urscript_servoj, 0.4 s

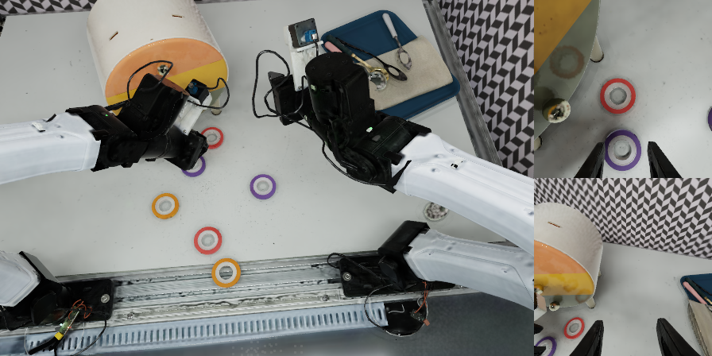R joints 38 58 33 3 18 7, 307 -133 220, 89 30 -35, 32 -95 -1, 51. L joints -45 90 49 -16 -6 -7, 274 48 74, 44 -32 -84, -60 -80 -1, 38. Camera -109 -67 713, 42 -3 -91, -9 -100 -1
servoj([0.6659, 1.0083, 0.5827, 0.0577, 0.3135, 0.1254]) # right
rq_move(109) # right
servoj([-0.7932, 1.5670, 0.8594, -0.2877, -0.0967, -0.1135]) # left
rq_move(148) # left

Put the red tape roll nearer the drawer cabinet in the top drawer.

servoj([0.7531, 1.0658, 0.7260, -0.1294, 0.3111, 0.1522]) # right
rq_move(113) # right
servoj([-0.7958, 1.7237, 1.0706, -0.4552, -0.0321, -0.0336]) # left
rq_move(169) # left
